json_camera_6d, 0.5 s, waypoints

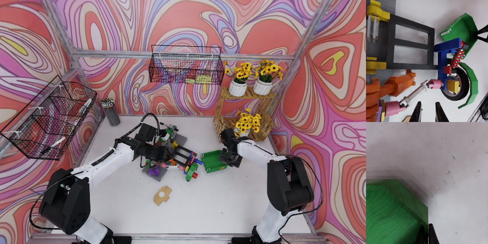R 243 219 867, 10 52 85, 87 37 -32, 4. L -67 169 775, 61 36 71, 78 -9 -62, 14. Camera 818, 2 -70 -72
{"right": {"position": [0.243, 0.219, 0.867], "rotation": [0.480, -0.772, 0.417, 0.872, 0.366, -0.325], "gripper": 0.004}, "left": {"position": [-0.067, 0.169, 0.775], "rotation": [0.162, -0.927, 0.338, 0.778, -0.090, -0.621], "gripper": 0.014}}

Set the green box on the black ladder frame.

{"right": {"position": [0.227, 0.109, 0.820], "rotation": [0.300, -0.858, 0.416, 0.953, 0.291, -0.088], "gripper": 0.000}, "left": {"position": [-0.067, 0.169, 0.775], "rotation": [0.162, -0.927, 0.338, 0.778, -0.090, -0.621], "gripper": 0.015}}
